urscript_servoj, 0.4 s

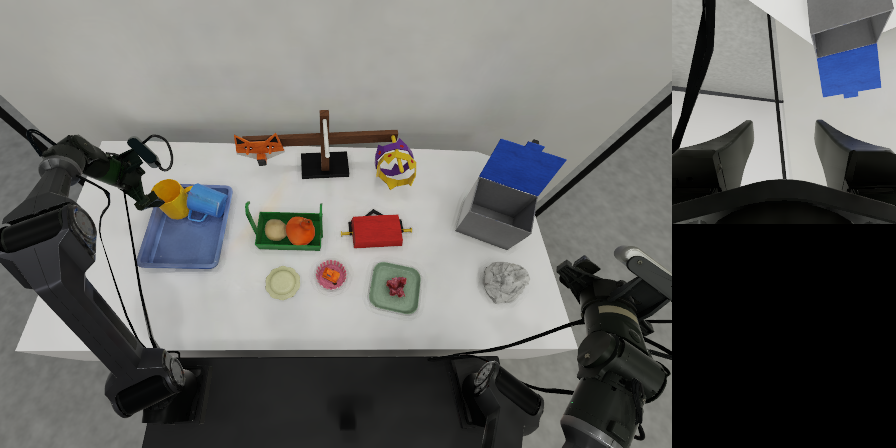R joints -45 35 -33 1 34 3, 179 -445 337, 67 -52 -52, 66 75 10, 57. L joints 26 126 -100 -16 56 88, 457 481 141, 29 -11 -95, 77 62 16, 97. Camera -4 5 859, 46 -1 -89, 2 -100 2
servoj([-0.7931, 0.6135, -0.5793, 0.0256, 0.5976, 0.0441]) # right
rq_move(108) # right
servoj([0.4472, 2.1990, -1.7504, -0.2867, 0.9804, 1.5333]) # left
rq_move(7) # left

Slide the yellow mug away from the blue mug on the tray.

servoj([-0.8364, 0.5410, -0.5061, 0.0696, 0.5557, -0.0869]) # right
rq_move(104) # right
servoj([0.4354, 2.2545, -1.7995, -0.3118, 1.0206, 1.6070]) # left
